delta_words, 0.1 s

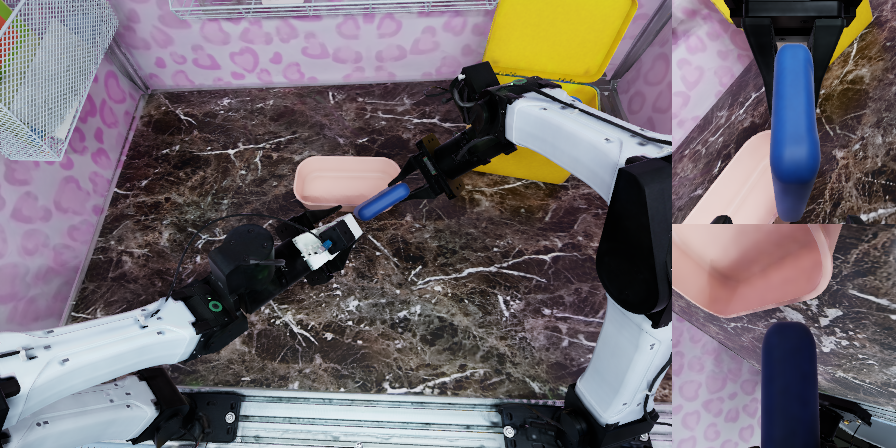R 63 567 356, -75 65 -9, 49 47 -73, 25. L -33 534 276, 70 27 66, 49 48 -72, 49. Camera 699, -7 88 46, 100 8 0

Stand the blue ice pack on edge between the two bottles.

R right 9 up 6 away 2 tipaway 3 tipright 1 close 25 L left 21 up 1 near 19 tipnear 3 tipleft 3 open 1
